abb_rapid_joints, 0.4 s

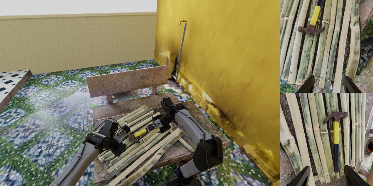R joints 3 75 76 -69 -19 -101, 281 -186 212, 32 35 -88, 89 22 40, 60. L joints -39 69 69 -59 11 18, 211 54 214, 27 -45 -85, -86 -51 -1, 52. Camera -226 77 901, 78 -23 -59, -29 -96 0
T_ROB_R: MoveAbsJ [2.8,75.3,75.6,-68.9,-19.0,-100.7], vmax, fine, tool0;
T_ROB_R: g_MoveTo 60.4;
T_ROB_L: MoveAbsJ [-38.5,69.0,69.1,-59.3,11.2,17.6], vmax, fine, tool0;
T_ROB_L: g_MoveTo 51.6;

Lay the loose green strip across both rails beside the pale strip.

T_ROB_R: MoveAbsJ [2.7,74.6,76.1,-69.2,-18.4,-99.3], vmax, fine, tool0;
T_ROB_R: g_MoveTo 59.5;
T_ROB_L: g_MoveTo 51.9;
